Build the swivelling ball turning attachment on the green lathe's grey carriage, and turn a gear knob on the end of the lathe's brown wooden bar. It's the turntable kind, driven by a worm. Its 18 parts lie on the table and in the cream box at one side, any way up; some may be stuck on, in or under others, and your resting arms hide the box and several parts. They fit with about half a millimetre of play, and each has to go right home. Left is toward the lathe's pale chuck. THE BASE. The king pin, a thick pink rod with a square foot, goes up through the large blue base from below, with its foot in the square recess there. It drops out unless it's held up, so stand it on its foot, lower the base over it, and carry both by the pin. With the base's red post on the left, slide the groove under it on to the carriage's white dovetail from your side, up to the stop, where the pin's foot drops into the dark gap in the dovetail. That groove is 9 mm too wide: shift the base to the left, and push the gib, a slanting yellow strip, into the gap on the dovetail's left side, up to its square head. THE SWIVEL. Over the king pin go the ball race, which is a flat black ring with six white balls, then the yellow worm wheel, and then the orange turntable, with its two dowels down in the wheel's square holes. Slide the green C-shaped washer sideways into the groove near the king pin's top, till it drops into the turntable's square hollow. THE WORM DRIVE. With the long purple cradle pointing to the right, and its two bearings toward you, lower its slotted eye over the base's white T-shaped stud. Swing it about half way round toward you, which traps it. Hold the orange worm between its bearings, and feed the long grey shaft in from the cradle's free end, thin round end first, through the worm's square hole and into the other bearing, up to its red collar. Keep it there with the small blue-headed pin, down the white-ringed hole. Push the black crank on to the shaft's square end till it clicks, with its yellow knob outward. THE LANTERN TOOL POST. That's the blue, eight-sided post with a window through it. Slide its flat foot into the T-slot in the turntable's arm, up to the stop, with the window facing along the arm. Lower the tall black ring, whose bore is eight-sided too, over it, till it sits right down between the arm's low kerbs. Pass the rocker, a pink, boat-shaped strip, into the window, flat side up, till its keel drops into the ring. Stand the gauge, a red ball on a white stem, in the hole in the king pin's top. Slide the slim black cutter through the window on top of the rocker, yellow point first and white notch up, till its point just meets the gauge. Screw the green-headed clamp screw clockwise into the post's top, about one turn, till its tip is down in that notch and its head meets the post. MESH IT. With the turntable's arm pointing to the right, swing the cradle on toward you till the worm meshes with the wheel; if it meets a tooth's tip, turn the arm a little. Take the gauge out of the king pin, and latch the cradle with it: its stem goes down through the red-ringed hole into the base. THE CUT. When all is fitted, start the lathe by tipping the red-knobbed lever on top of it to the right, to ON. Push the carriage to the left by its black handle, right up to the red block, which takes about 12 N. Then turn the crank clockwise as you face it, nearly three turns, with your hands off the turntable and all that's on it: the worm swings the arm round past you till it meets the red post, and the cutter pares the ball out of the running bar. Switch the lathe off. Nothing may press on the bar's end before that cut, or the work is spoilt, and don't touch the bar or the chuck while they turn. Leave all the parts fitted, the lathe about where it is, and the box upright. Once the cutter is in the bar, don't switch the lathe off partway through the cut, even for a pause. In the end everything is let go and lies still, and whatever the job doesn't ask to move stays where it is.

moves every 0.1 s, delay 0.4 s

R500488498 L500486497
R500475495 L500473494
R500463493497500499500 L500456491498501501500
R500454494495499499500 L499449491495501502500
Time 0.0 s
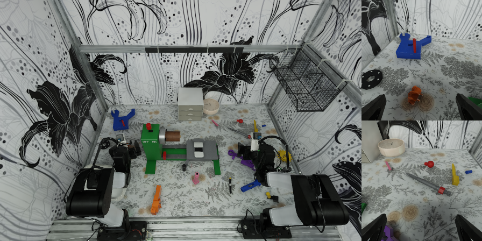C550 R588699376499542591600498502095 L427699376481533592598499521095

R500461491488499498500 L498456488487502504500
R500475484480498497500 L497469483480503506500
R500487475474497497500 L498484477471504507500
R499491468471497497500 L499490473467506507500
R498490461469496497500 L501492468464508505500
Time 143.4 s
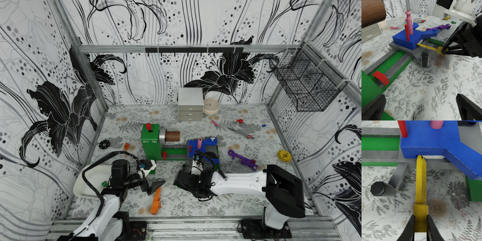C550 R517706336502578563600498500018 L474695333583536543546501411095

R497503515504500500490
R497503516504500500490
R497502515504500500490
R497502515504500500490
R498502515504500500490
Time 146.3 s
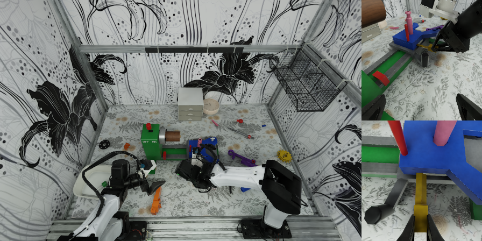C550 R517706344501579562600497502018 L474695333583536543546501411095

R501500504500499500490
R501500506500500500490
R500500507500502500490
R500500508500504500490
R500500509501502500490
R500500510501500500490
R501500512502498500490
R500500513502496500490
R500500513502498500490
R500500513502500500490
R500500513502502500490
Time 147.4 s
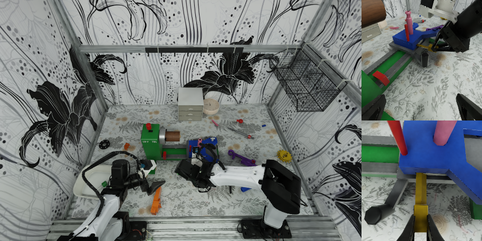C550 R517706344501579561600497502018 L474695333583536543546501411095

R500500513502504500490
R500500513502502500490
R500500514503500500490
R500500515503500500490
R500500515503500500490
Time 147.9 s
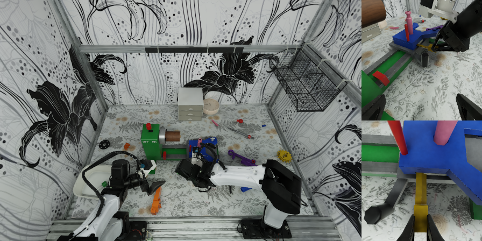C550 R517706344501580560600497503018 L474695333583536543546501411095

R500500515503500500490
R500500515503500500490
R500500516503500500490
R500500516503500500490
R500500500500500500490
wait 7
R500500504
R500500507
R500500510502501500490
R500501512
R500501515
R499501518503501501490
R499501521504501501490
R500500500500500500490
hold
hold
hold
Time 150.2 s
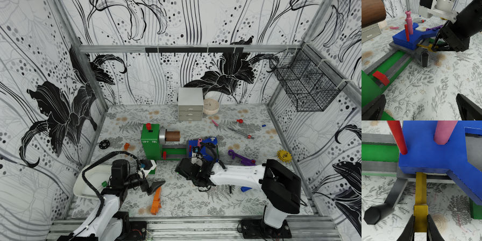C550 R517706344501581559600497503018 L474695333583536543546501411095

R501500502500499500490
R501500504500497500490
R500500506500499500490
R500500507500501500490
R500500508501502500490
R501500509501504500490
R500500511501502500490
R500500512501500500490
R500500513501498500490
R500500514502497500490
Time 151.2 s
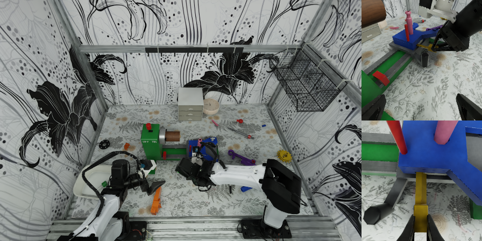C550 R517706344501581558600497503018 L474695333583536543546501411095

R500500515502498500490
R500500515502501500490
R500500515503503500490
R500499515503505500490
R500500516503503500490
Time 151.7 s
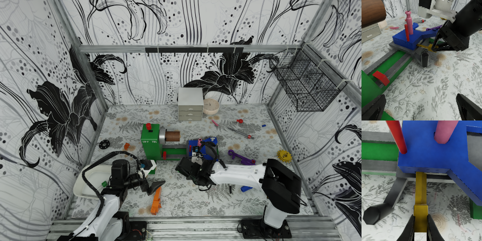C550 R517706344501582557600497504018 L474695333583536543546501411095

R500500517504501500490
R500500518504501500490
R500500519504501500490
R500499519504501500490
R500499519504501500490
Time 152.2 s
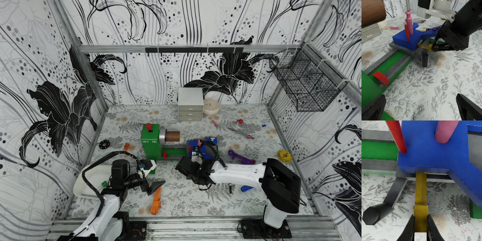C550 R517706344501583556600496504018 L474695333583536543546501411095

R500499519504501500490
R500499519505501500490
R500500500500500500490
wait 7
R499501501501501501490
R498502500502502502490
R498504500503504502490
R497505499503504503490
R497505499503504503490
R498504499503503502490
R498504499503502501490
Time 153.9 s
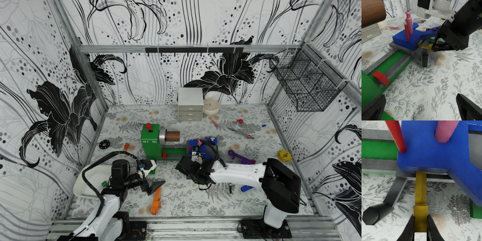C550 R517706344501583555600497504018 L474695333583536543546501411095

R498504499503502500490
R498504499503502500490
R499504500503501500490
R500503499
R501502498
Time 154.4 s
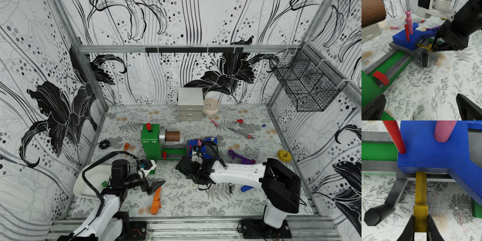C550 R517706344500583556600499501018 L474695333583536543546501411095

R501502498
R501502498
R501502498
R501502498
R501502498
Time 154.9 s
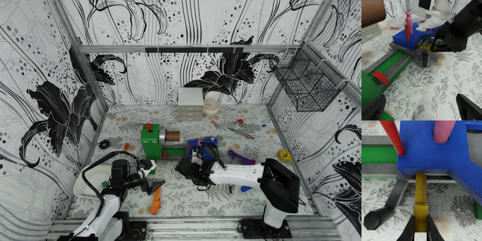C550 R517707345500581558600500499017 L474695333583536543546501411095

R501502499
R501502499
R501502499
R501502499
R501502499
R501502499
R501501499
R501502499
R501502499
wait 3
R501501501
R501501504
R500501506
R500501507
R500501510
R499501512
R499500514
R499500515
R499500515
R499500515
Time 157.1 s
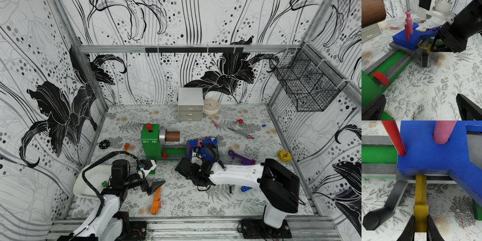C550 R517707345501581559600499500017 L474695333583536543546501411095

R499500515
R499500515
R499500515
R499500515
R499500515
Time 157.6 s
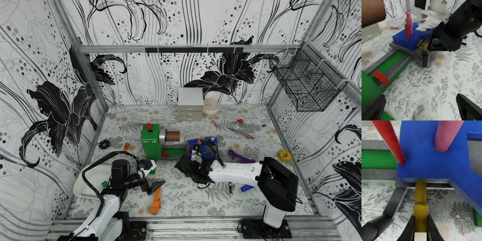C550 R517707348501581559600498500017 L474695333583536543546501411095

R499500516
R499500516
R499500516
R499500516
R499500516
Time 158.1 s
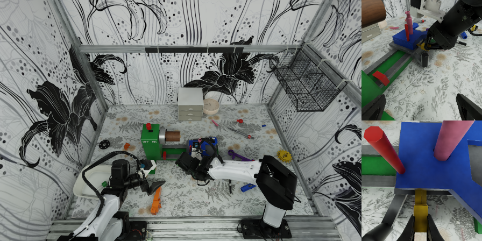C550 R517707351501581559600498500017 L474695333583536543546501411095

R499500516
R499500516
R499500514
R499500511
R499501509
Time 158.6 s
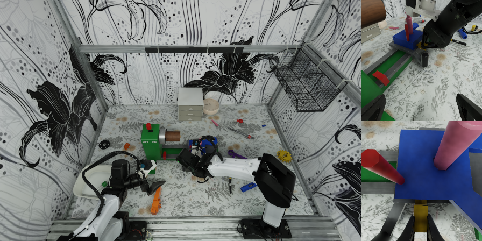C550 R517707354501581559600498500017 L474695333583536543546501411095

R499501509
R499501509
R499500509
R499501509
R499501509
R500500505500500501490
R501500501500500500490
R501500501500500500514
R501500501500500500511
R501500502500500500508
R499498502
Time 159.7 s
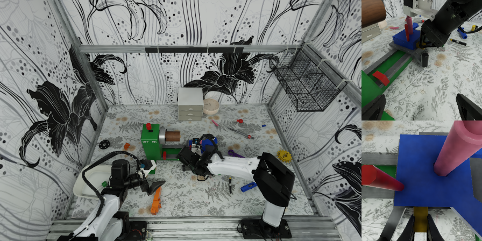C550 R517707355501581558600498500017 L474695333583536543546501411095

R499497503
R499497503
R499491498
R498485493
R498480488
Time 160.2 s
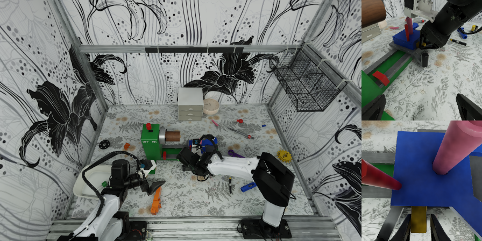C550 R518708355502581558600497500028 L474695333583536543546501411095

R497473485
R498473487
R498476492
R498481496502501502500
R497484498
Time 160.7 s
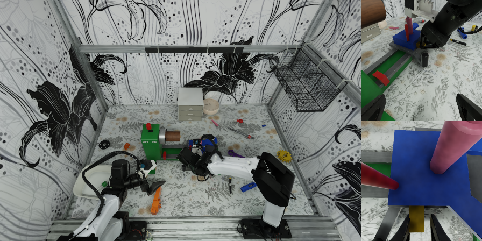C550 R518707354503582557600496500028 L474695333583536543546501411095

R497485498
R497485498502500502500
R495486498502499503500
R495488499502499503500
R496493500501500503500
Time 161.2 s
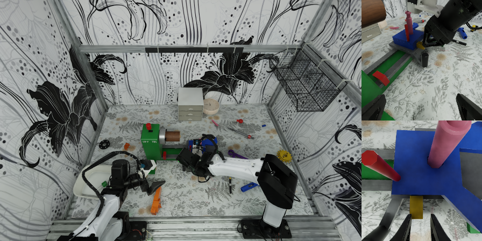C550 R519705352504582557600495500028 L474695333583536543546501411095

R498499501
hold
hold
hold
hold
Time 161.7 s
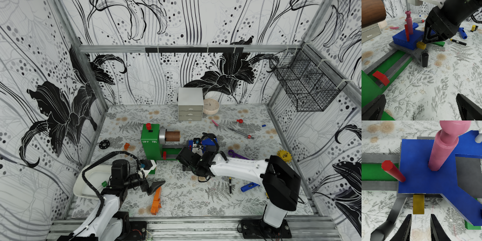C550 R518701352502581559600497500028 L474695333583536543546501411095

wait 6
R500502499
R500502499
R500502499
R500502499
R500502499
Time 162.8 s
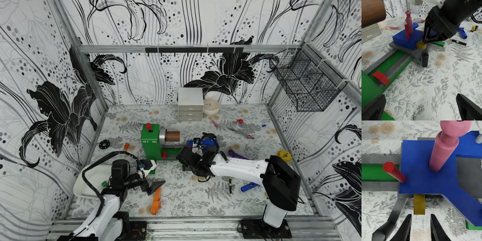C550 R518700352502581559600498499028 L474695333583536543546501411095

R499507494500499499473
R499512489500500499473
R500512490500500499491
R500513489
R500511491
R501512490
R501510492
R502509498
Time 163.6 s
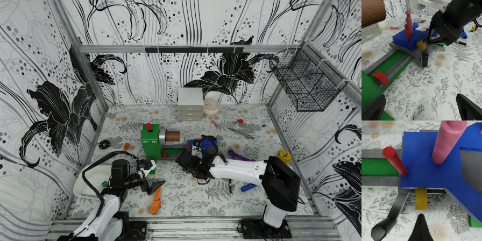C550 R517702350501581558600499500000 L474695333583536543546501411095

R503509504
R504510505
R505512506501501497500
R506513506500500496500
R506511507500500496500
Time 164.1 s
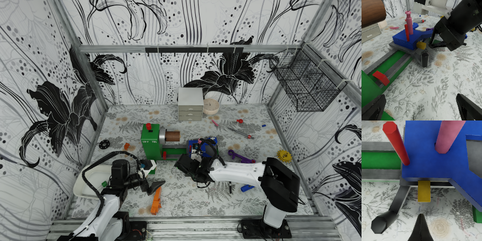C550 R516704347500582558600500500000 L474695333583536543546501411095

R507509506500500496500
R506508504500500496500
R506507502500500497500
R506507502500500496500
R506508501500500496500
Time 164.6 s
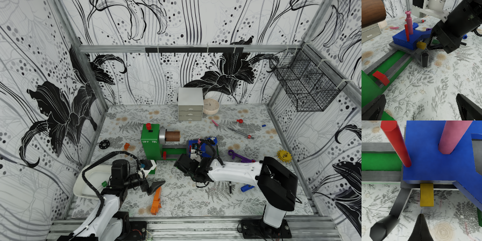C550 R515706348499581558600501500000 L474695333583536543546501411095

R506507501500500496500
R506506501500500497500
R505504502
R503501502
R501500502
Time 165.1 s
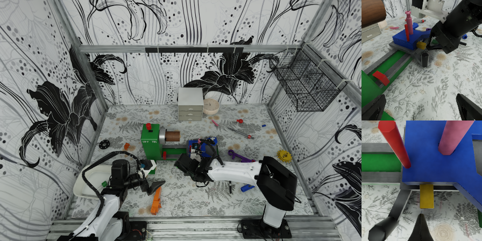C550 R515707349500581558600500500000 L474695333583536543546501411095

hold
hold
hold
hold
R500500502
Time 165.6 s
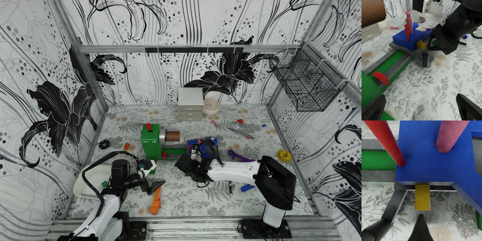C550 R517708349501581558600498500000 L474695333583536543546501411095

R500500505
R501499507
R500498509
R498497509
R496496510
R495496512
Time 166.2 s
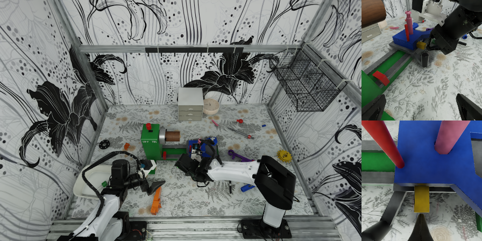C550 R517708349502581559600498500000 L474695333583536543546501411095

R495494514
R495492514502501503500
R494491514503501503500
R494491514503502504500
R495490514503502504500
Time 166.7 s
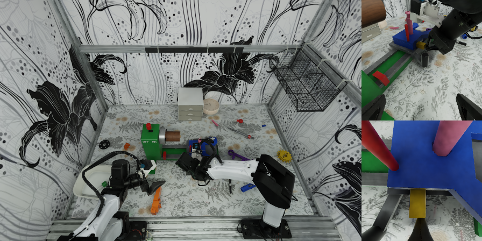C550 R518710351503582557600495501000 L474695333583536543546501411095

R494490514503502504500
R495490514503502504500
R494490514504502504500
R494490514504503504500
R494490508504503504500
R494490503504503504500
R494490497504503504500
R494490492504502504500
R496484487503502504500
R496479481502501503500
R497472478502501504500
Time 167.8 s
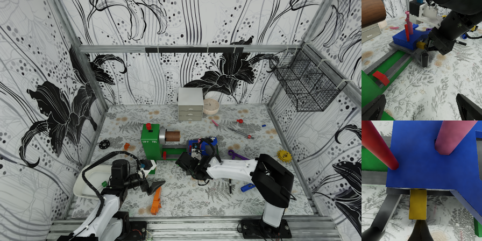C550 R518710351504583556600494502000 L474695333583536543546501411095

R498467476502501504500
R499472483501502503500
R500480489501502502500
R500485495501502502500
R498486497501501503500
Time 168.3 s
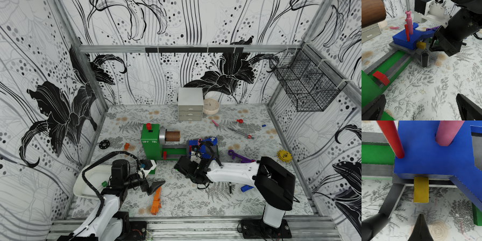C550 R517708346503582558600495501000 L474695333583536543546501411095

R496486497501501504500
R496486497501501504500
R495486498501500504500
R496488499501500503500
R497494499
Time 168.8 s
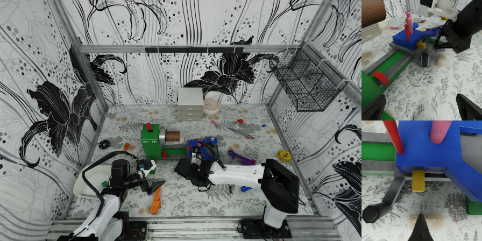C550 R518705343505581558600494500000 L474695333583536543546501411095

hold
R500502499
R501502500
R501502500
hold
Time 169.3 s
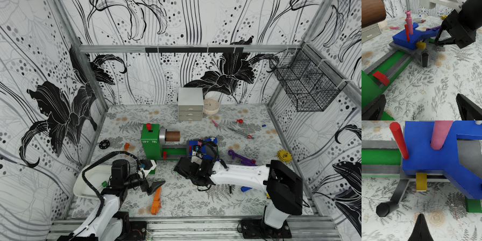C550 R517701343502581559600498500000 L474695333583536543546501411095

hold
hold
hold
R500502500
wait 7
R514493505497499498500 L486497510497494503500
R527484510495499496500 L472494521495488506500
R547471512491498495500 L453489534490481509500
R561459512489498495500 L441488540486477512500
R569454507486495495500 L434494541481475514477
R571456501484492495500 L432501538476474514477
R571461496483490496500 L431507534474474514487
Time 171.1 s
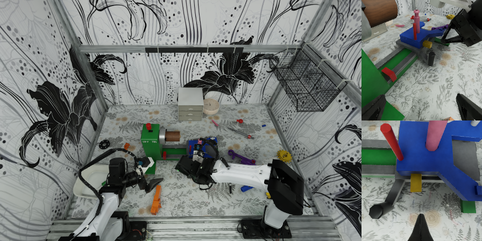C550 R519701344504582558600495500000 L471694335580537547550500414095

R570463492483488497500 L428510533474474514500
R568464488484486499500 L425515531474473513500
R566462486485484502500 L424518529474473513500
R560463483488483504500 L422521526474473512500
R554464481491482505500 L421523524474473512500
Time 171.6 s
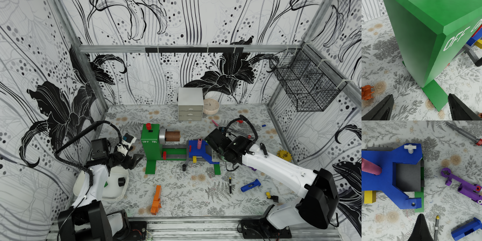C550 R549682351509588546600491498000 L444687357552560561579494439073

R541469478494482506500 L421526520474474511500
R531472478497482506500 L422529517474474510500
R512482482498484506500 L431530513475477508500
R499489487499487505500 L440531511477479507500
R491495492499490505500 L454529505480482505500
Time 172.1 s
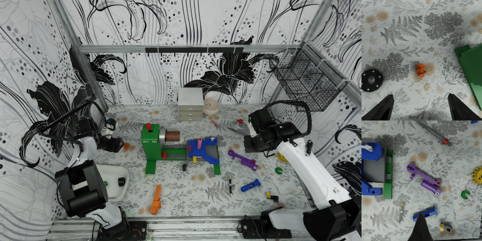C550 R579667351506594535600492504000 L414692374522582553595494469073

R491496495500493504500 L464527501482485504500
R492495497501495504500 L478519495487489502500
R493495498502496504500 L488512492490493501500
R494494499502498504500 L495507489493496500500
R496495499502499503500 L496504492495497500500
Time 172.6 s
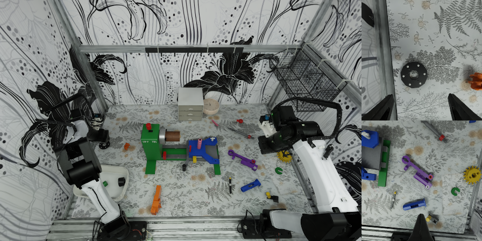C550 R587662346500595532599495515000 L390701384503593536600499494073

R498497500 L496505493496498500500
L496505494496498500500
L497505495497498500500
L498504497497499500500
L500503498
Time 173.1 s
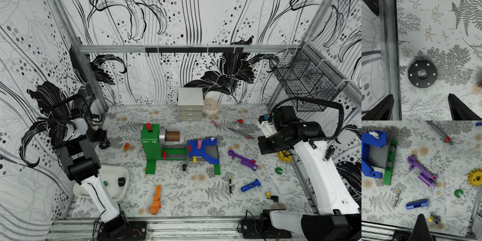C550 R585661346495594533598498519000 L386704384500596529600500500073

hold
hold
hold
hold
L502510504
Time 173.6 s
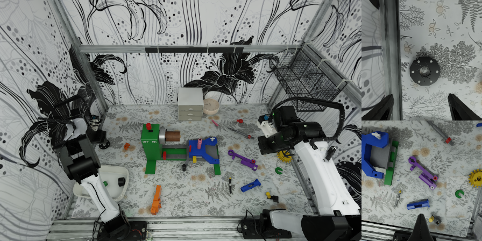C550 R585661346495594533598499519000 L385705383499597526600500502073

L503520507501499500500
L503521507
L504524506
L505522507
L506521508
L506519507
L505515504
L504513504
